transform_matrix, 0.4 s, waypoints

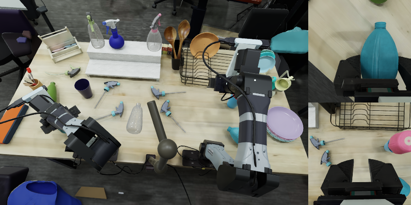R 253 -266 258, 58 1 -81, 0 -100 -1, 38. L 132 431 50, 30 34 -89, 71 -70 -3, 82. Camera -186 -20 849, 49 2 -87, 7 -100 1
right matrix: 0.812 -0.002 0.584 0.253 -0.010 -1.000 0.011 -0.266 0.584 -0.014 -0.812 0.258; gripper: 0.038
left matrix: 0.634 0.712 0.303 0.132 0.625 -0.702 0.341 0.431 0.455 -0.027 -0.890 0.050; gripper: 0.082

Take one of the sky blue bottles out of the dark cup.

right matrix: 0.810 -0.004 0.586 0.253 -0.010 -1.000 0.006 -0.265 0.586 -0.011 -0.810 0.258; gripper: 0.039
left matrix: 0.626 0.712 0.318 0.135 0.633 -0.702 0.325 0.428 0.455 -0.002 -0.890 0.036; gripper: 0.042
